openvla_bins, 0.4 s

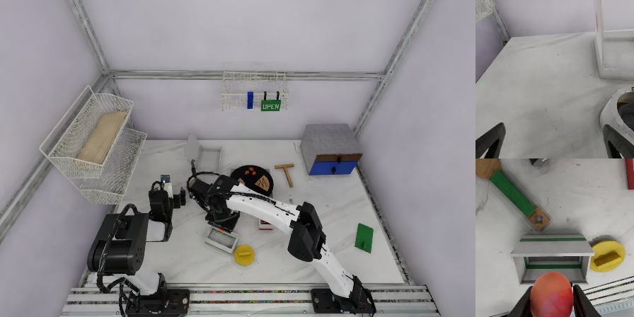R -52 247 813, -2 65 76, 91 32 -25, 39. L -285 129 949, -14 -44 88, 99 0 16, 92. Camera 890, 1 -65 -76

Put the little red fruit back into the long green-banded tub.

120 133 125 128 127 127 78 128 128 128 128 128 128 255
